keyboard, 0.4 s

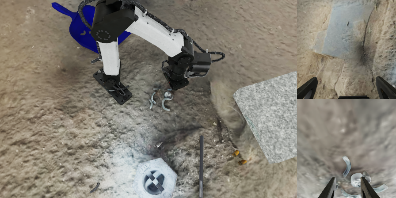R 108 736 374, -2 100 -1, 38 0 -92, 39. L 219 464 -416, -34 89 -30, -68 -1 74, 94. Camera 772, 0 92 39, 100 0 0

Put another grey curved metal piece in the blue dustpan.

R> d1
